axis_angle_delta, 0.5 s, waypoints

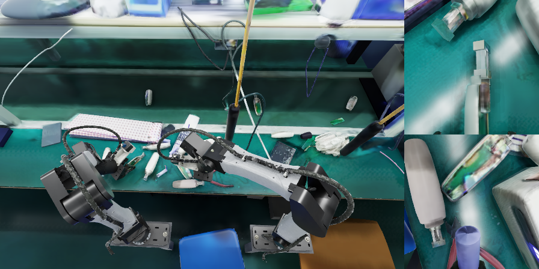R 215 42 101, 22 22 -95, 97 -16 18, 13. L 263 348 18, 45 -38 -81, -67 -74 -2, 48. Camera -80 12 836, 52 3 -85, 3 -100 -2

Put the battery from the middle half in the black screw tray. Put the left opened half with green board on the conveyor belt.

right position: 0.0 -0.3 0.2; rotation: 0.29 0.19 -0.94 0.9; gripper: 0.7
left position: -0.2 -0.2 0.1; rotation: -0.95 0.30 0.02 1.1; gripper: 0.4
